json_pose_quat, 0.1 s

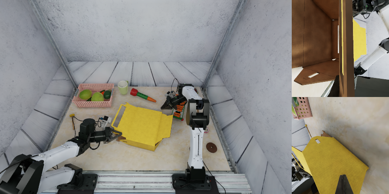R 442 -177 97, -6 78 -62, -7 -62 -78, 0. L 218 90 139, 28 -90 -33, -11 -37 92, 2. Camera -145 -56 875, 66 0 -75, 0 -100 1
{"right": {"position": [0.442, -0.177, 0.097], "rotation": [0.434, -0.900, 0.017, 0.044], "gripper": 0.000}, "left": {"position": [0.218, 0.090, 0.139], "rotation": [0.560, 0.815, 0.035, 0.147], "gripper": 0.002}}

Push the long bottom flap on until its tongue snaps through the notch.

{"right": {"position": [0.456, -0.140, 0.082], "rotation": [0.387, -0.917, 0.044, 0.086]}, "left": {"position": [0.220, 0.091, 0.138], "rotation": [0.557, 0.816, 0.041, 0.148], "gripper": 0.000}}
